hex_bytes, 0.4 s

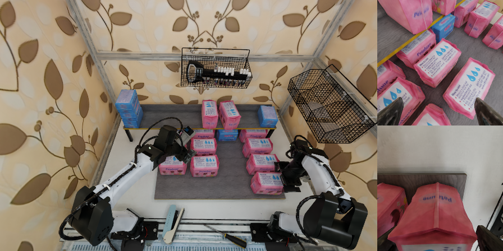R 436 782 310, -3 100 -1, 0 -1 -100, 92. L -2 682 439, 59 63 50, 65 0 -76, 92. Camera 882, 0 77 64, 100 0 0

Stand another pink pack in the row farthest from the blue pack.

7DE7E96B080E80C7CF014A518F9932AAF856612000
